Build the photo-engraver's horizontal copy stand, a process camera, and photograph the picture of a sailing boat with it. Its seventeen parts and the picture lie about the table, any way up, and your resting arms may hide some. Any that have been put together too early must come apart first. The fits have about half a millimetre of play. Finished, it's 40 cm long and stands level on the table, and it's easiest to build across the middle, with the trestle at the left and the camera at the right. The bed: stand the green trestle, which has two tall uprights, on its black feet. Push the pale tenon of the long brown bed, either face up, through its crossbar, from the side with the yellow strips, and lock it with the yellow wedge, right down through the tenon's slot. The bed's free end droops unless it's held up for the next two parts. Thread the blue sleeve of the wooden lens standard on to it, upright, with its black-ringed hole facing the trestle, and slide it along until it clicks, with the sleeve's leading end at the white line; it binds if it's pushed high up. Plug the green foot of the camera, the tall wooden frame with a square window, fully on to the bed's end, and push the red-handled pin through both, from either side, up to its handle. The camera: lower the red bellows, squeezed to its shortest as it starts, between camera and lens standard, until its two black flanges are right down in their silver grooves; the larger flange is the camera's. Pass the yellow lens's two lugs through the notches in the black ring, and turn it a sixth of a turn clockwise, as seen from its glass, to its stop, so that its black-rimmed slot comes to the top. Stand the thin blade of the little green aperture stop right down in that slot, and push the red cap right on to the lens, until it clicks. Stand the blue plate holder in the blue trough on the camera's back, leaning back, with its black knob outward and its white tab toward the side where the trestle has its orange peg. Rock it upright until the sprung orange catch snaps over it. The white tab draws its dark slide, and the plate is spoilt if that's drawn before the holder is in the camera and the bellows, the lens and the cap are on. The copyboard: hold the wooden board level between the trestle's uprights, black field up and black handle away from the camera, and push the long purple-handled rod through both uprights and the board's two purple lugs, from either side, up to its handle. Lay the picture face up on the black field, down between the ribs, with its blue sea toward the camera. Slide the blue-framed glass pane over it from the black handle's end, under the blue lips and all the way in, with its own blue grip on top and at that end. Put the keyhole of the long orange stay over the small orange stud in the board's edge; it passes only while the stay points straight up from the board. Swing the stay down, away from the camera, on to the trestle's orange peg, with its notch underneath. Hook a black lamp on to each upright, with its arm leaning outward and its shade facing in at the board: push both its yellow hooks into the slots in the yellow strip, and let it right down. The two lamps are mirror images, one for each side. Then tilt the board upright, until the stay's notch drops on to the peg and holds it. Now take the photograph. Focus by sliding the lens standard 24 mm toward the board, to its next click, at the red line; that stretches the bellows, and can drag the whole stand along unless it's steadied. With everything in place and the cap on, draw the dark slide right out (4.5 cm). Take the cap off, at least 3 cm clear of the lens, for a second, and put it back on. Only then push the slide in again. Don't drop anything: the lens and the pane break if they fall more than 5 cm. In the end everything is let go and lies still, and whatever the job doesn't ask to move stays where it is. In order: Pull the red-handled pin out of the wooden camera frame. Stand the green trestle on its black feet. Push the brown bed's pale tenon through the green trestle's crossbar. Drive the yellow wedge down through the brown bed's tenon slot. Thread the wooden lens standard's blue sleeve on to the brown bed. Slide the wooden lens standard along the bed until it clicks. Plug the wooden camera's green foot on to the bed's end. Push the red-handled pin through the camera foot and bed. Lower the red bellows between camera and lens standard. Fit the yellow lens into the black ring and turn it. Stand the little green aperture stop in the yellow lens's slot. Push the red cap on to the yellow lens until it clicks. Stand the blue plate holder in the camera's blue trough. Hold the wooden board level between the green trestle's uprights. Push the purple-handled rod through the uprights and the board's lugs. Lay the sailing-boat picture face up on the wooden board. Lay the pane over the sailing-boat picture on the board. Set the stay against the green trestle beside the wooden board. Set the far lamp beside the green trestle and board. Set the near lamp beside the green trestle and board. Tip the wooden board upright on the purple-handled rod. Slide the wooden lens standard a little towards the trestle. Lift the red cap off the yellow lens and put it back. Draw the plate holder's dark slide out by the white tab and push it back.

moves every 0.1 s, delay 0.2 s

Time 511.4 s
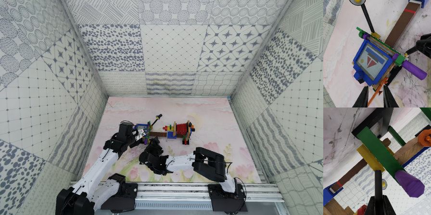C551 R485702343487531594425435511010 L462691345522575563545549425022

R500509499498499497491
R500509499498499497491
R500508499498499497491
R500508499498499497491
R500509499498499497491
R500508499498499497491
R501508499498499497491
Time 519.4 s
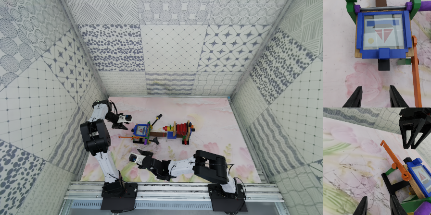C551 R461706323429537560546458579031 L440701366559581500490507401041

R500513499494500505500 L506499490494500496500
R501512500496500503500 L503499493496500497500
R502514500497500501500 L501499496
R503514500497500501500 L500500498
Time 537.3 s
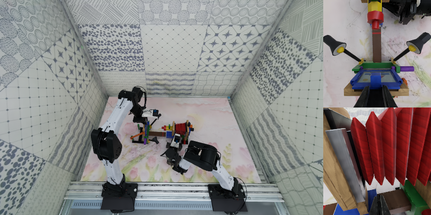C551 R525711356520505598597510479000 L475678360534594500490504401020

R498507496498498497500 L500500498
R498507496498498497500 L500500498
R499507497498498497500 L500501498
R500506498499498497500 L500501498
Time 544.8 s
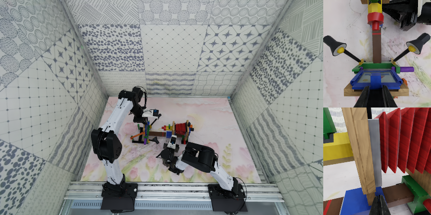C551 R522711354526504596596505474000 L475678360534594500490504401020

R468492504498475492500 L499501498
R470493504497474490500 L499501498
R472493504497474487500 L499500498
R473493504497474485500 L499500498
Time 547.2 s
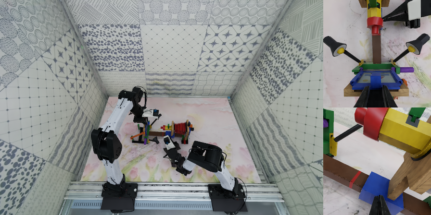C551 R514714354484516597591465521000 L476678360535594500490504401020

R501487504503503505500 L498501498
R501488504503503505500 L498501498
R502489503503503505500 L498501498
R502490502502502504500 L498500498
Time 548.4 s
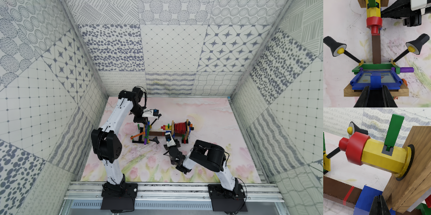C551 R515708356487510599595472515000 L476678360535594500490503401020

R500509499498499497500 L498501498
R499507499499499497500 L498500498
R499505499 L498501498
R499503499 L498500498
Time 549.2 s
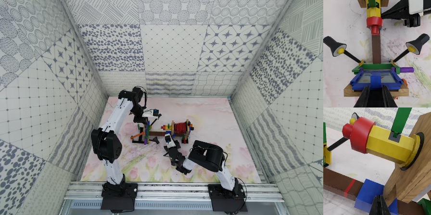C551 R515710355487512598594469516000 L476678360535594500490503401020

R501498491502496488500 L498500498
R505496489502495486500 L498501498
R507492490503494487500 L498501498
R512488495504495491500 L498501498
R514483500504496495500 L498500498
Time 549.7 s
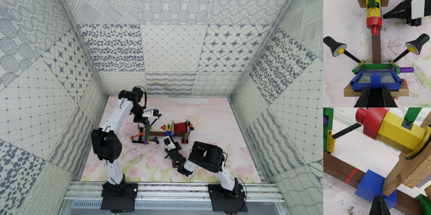C551 R517714351484516597586455522000 L476678360535594500490503401020

R513482507504498500500 L498501498
R511482512504499503500 L498501498
R507483513503500505500 L498501498
R503484512503500505500 L498501498
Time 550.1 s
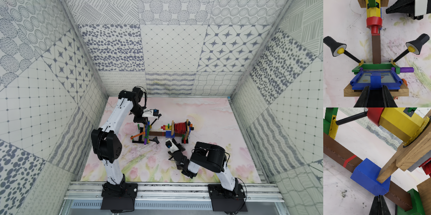C551 R522715351481517597581448525000 L476678360535594500490503401020

R500485511503500505500 L498501498
R500485512503500505500 L498501498
R499484514503501505500 L498501498
R498484515503502505500 L498500498
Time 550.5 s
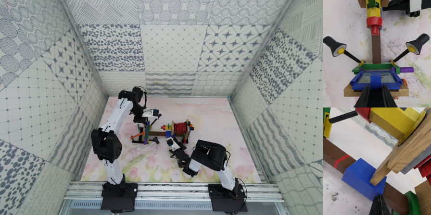C551 R523714353481517597581448525000 L476678360535594500490503401020

R496484514503502505500 L498500498
R496484513503502505500 L498501498
R497484512503502505500 L498500498
R497484512503502505500 L498500498
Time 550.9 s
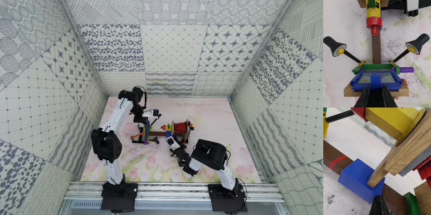C551 R523714354482517597581447525000 L476678360535594500491503400020

R497484512503502505500 L498501498
R497484512503502505500 L498501498
R497484512503502505500 L498501498
R497484511503502505500 L498501498
R497484511503501505500 L498501498
R497484509503502505500 L498500498
R498484506503502505500 L498501498
R498484506503502505500 L498500498
R498484503503501505500 L498500498
R499484500503501505500 L498501498
R499484501503501505500 L498500498
R500483501503502505500 L498501498
R500483502503502505500 L498501498
R500483503503502505500 L498500498
R501483503503502505500 L498501498
R501484503503502505500 L498501498
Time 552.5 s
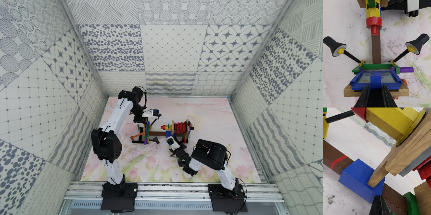C551 R523714354481517597581448525000 L476678360535594500491503400020

R501486503503502504500 L498501498
R502492502502502503500 L498501498
R502496502 L498501498
R501498501 L498501498
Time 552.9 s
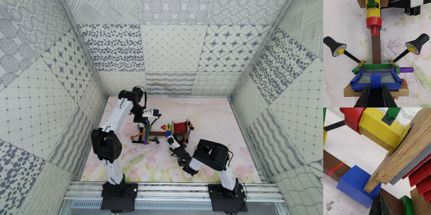C551 R523711354482514597583450523000 L476678360535594500491503400020

L498500498
L498500498
L498501498
L498500498
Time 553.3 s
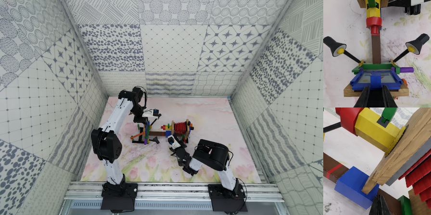C551 R523710354483513598584450522000 L476678360535594500491503400020

R500499501 L498501498
R500498502 L498501498
R499497503 L498501498
R499497504 L498501498
R498499505 L498501498
R498501507 L498500498
R496503507 L498501498
R496504507 L498501498
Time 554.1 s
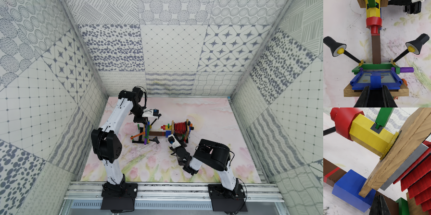C551 R524708355483512598585451520000 L476678360535594500491503400020

R495506506499498498500 L498501498
R494508505498497497500 L498501498
R494509503498497497500 L498500498
R495510501498497496500 L498501498
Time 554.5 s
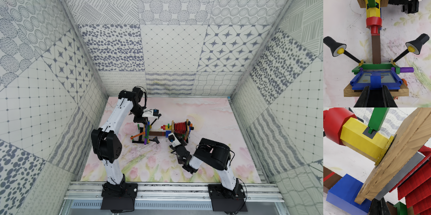C551 R524707357484511598586453519000 L476678360535594500491503400020

R496510501498498496500 L498500498
R496510501498498496500 L498501498
R496510501498498496500 L498501498
R497510500498498497500 L498501498
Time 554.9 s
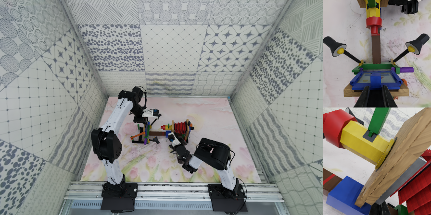C551 R523707358484511598586453520000 L476678360535594500491503400020

R499510500498498497500 L498501498
R500507500 L498501498
R500503500 L498500498
L498501498
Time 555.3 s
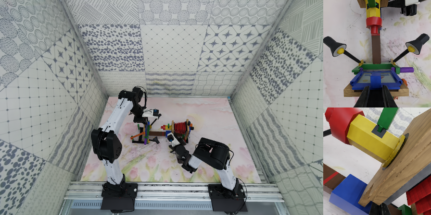C551 R522709358482513597584451522000 L476678360535594500491503400020

L498501498
L498501498
R499500499 L498500498
R498500499 L498500498
R495499499 L498500498
R493499500 L498501498
R491498500 L498501498
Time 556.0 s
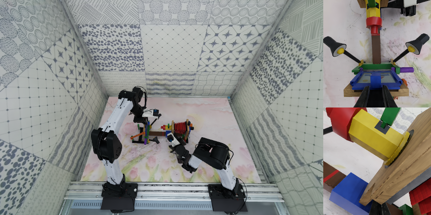C551 R522710358482514597584450523000 L476678360535594500491503400020

R490499499 L498500498
R490499498 L498501498
R488499498 L498501498
R486498498 L498500498
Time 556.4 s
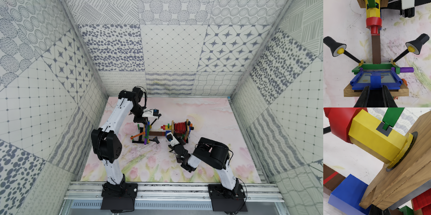C551 R522710359484514598584450520000 L476678360535594500491503400020

R483498497 L498500498
R482498497500497502500 L498501498
R482498497500496502500 L498500498
R483498497500496502500 L498500498
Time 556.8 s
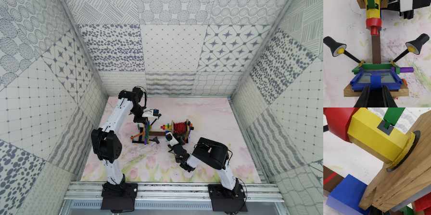C551 R521710359487514598584449519000 L476678360535594500491503400020

R484498497500496502500 L498500498
R484498496500495502500 L498501498
R485498496500495502500 L498500498
R486498496500495502500 L498500498
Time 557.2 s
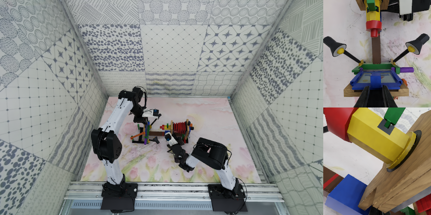C551 R520710359488514598584448518000 L476678360535594500491503400020

R486498496500495502500 L498501498
R486498496500495502500 L498501498
R487498497500495502500 L498500498
R489498497500496502500 L498501498
R492498497500497502500 L498500498
R495498498500498502500 L498501498
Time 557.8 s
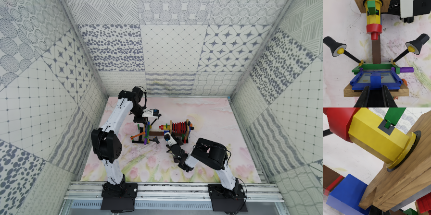C551 R518710359485514598584449520000 L476678360535594500491503400020

R498499499 L498500498
R498499499 L498501498
R498499499 L498501498
R498499499 L498500498
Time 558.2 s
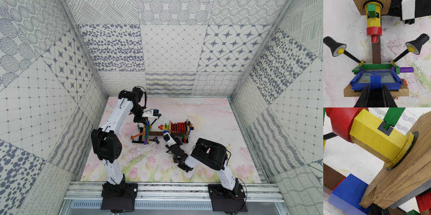C551 R517710359484514598584450520000 L476678360535594500491503400020

R498499499 L498500498
R498499499 L498501498
L498501498
L498500498
L498501498
L498501498
L498501498
R500499500 L498500499
R501500501 L498499500
R504501502 L498498501
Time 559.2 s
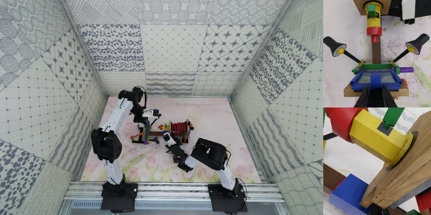C551 R517710358483514598584450521000 L476678360535594500491503400020

R506501503 L498498501500500500500
R506501503 L498498501
R506501503 L498498501
R506501503 L498498501
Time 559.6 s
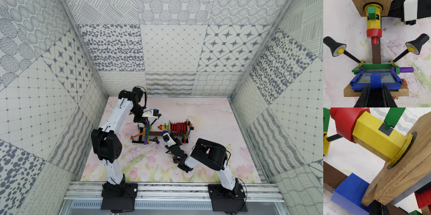C551 R516710358483513598584450522000 L476678360535594500491503400020

R506501503 L498498501
R506501503 L498498501
R506501503 L498498501
R510499495500504499500 L498498501
R515497487500507499500 L498498501
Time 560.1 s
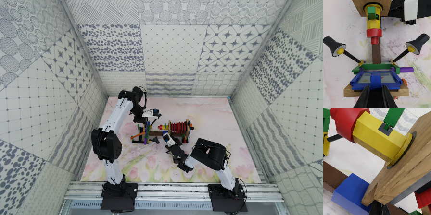C551 R516710358482513597584451523000 L476678360535594500491503400020

R516498473499507498500 L498498501
R517497463499507497500 L498498501
R520495462499509498500 L498498501
R509493472497509498500 L498498501
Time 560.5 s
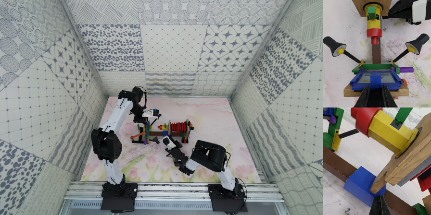C551 R514711350476516596582450529000 L476678360535594500491503400020

R498493481495507498500 L498498501
R489493486494505498500 L498498501
R482496489493506499500 L498498501
R479501490493508498500 L499498501
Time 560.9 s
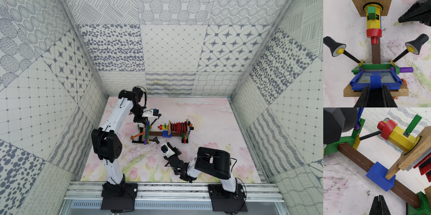C551 R508709340470519593581453535000 L476678360535594499491502400020

R478504491492509498500 L499498501
R491505496495510497500 L499498501
R495509494495511495500 L499498501
R494512491495511494500 L499498501
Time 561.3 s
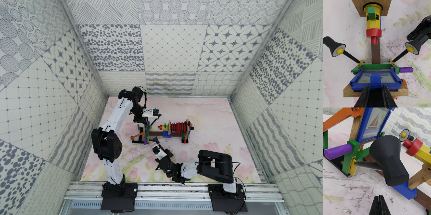C551 R493707335465525590582462543000 L476678360535594499491502400020

R486510487495511494500 L499498501
R493507490497511495500 L499498502
R496504491498511494500 L499498501
R497502492499512494500 L499498501
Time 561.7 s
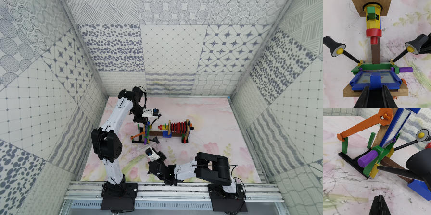C551 R482708328463532587582468547000 L476678360535594499491502400020

R493498491500512495500 L499499501
R499497494501511495500 L499499502
R505497505503511494500 L499499501
R509497516504511494500 L499499501
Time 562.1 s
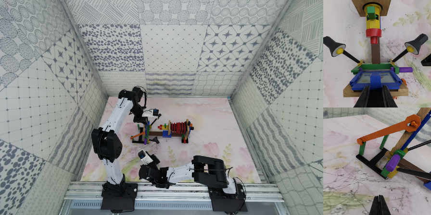C551 R473708323462537585583473549000 L476678360535594499491502400020

R507495521505511495500
R506493521506510496500
R508493520505509496500
R511495520505509495500
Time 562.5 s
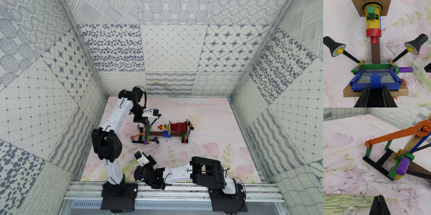C551 R470707323463537585584474548000 L476678360535594499491502400020

R512496520505509495500
R512497521506509494500
R513498522506509494500
R513498521506509494500
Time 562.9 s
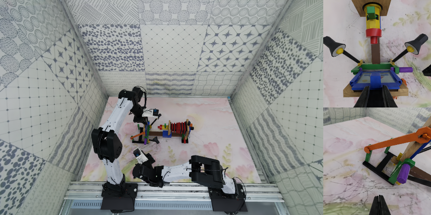C551 R468706326463537585585475547000 L476678360535594499491502400020

R513496518506508495500
R513495515505508496500
R513495513505508496500
R513495513505508496500
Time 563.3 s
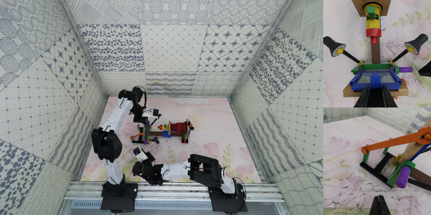C551 R468707328464537586585474547000 L476678360535594499491502400020

R514495513505508496500
R514495513505508496500
R513495512505508496500
R512495510505507496500
R510497506504506496500
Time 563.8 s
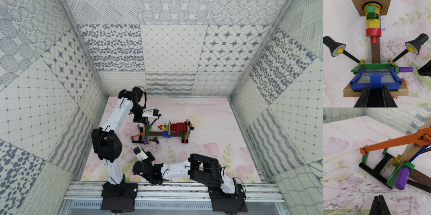C551 R469707329466537587585473545000 L475678360535594499490502400020

R508499503503504497500
R505500502502503498500
R502500501
hold
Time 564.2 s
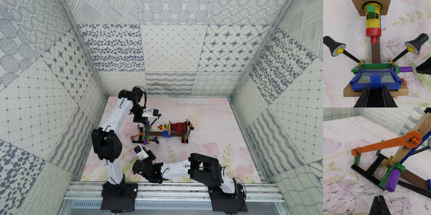C551 R471706331471534589586469540000 L475678360535594499490502400020

hold
hold
hold
R500500501
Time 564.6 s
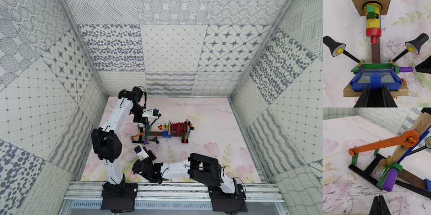C551 R472706331472534590586468539000 L475678360535594499490502400020

R500499503
R501499505
R501499507
R501499508
R499499507
R498499505
R497499503499498502500
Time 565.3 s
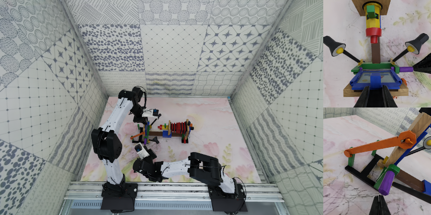C551 R473705334474534590587467537000 L475678360535594499490502400020

R497500502499497502500
R497500503499497502500
R497500503499498502500
R498501502
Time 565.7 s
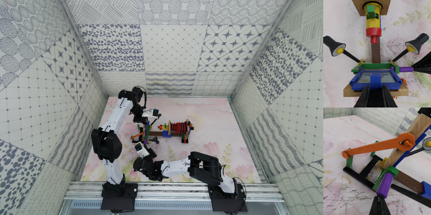C551 R473705335473533590586467538000 L475678360535594499490503400020

R499501502
R499501502
R499501502
R499501502
hold
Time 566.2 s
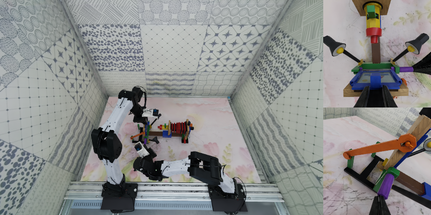C551 R472705335472534590586467539000 L475678360535594499490503400020

hold
R502501501
R502501501
R502501500
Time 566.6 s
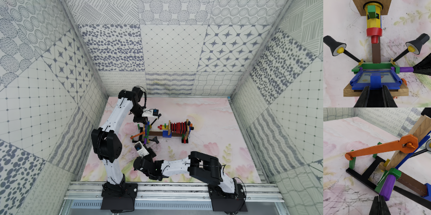C551 R472705335471534590587469540000 L475678360535594499490503400020

R502501501
R502501500
R502501500
R502501500
R502501500
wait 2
R502500501
R502500502
R502500502
R501499503
R501499503
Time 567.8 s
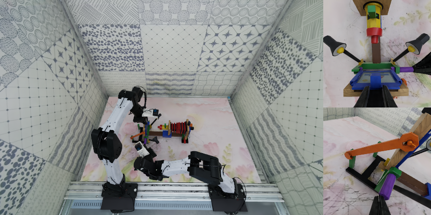C551 R472706335471534589586469540000 L475678360535594500491503400020

R501499503
R501499503
R501499503
R501499502
R501499502
R501499502
R501499502
R501498501
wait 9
R500500500
R500500499
R499500499
hold
hold
hold
hold
hold
L500499499499500500522
L500500499499500500522
R498500498 L499500502500500501512
R497500496 L498502507503500502500
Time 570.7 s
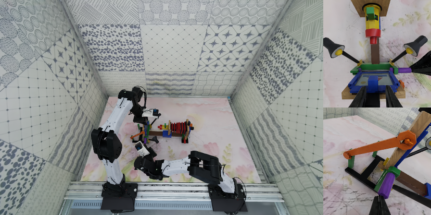C551 R473706336472534590586468539000 L476677358537593497490501400041

R496499496 L498503508503500503500
R496499496 L498504508503500503500
R497500493 L496497506502499504500
R498500489 L494490504501498504500
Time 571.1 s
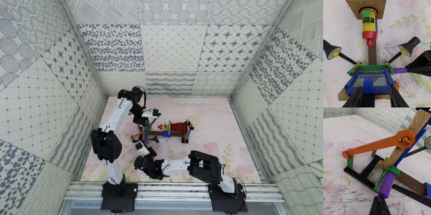C551 R473706336472534590586468539000 L476677358537593497490501400041

R498500487 L507482507505497507500
R497500485 L519481508509495510500
R495501485 L537504510513493514500
R495501488499497500500 L546527513516490516500
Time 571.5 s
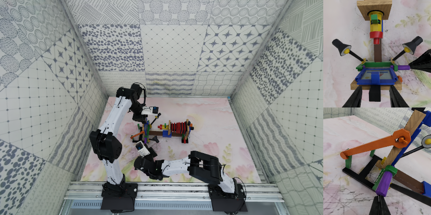C551 R474706335474533591587468537000 L478669361534594507491510401041

R495501491499497500500 L541541510515489515513
R495500493499497501500 L533540509516489512513
R495500493499497501500 L520528506514491508508
R495501493499497501500 L513518501511493505500
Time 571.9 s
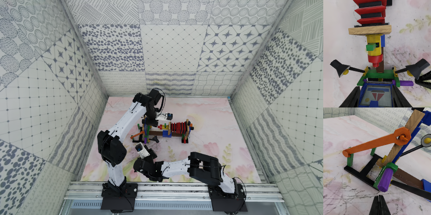C551 R474706334474533591587467537000 L494680357519597514488517402054

R495501493499497501500 L505507504508494502500
R496501494499497501500 L501502506506495501500
R497501497 L499500507505496501500
R498501498 L498501505503497501500
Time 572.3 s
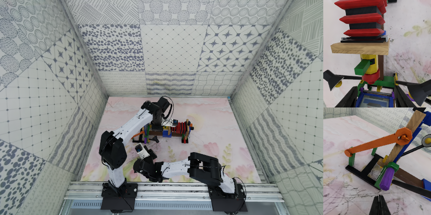C551 R473706333473533590587467538000 L497684356514597521491523403054

L499501504503498501500
L499501503502498501500
L499502502
hold
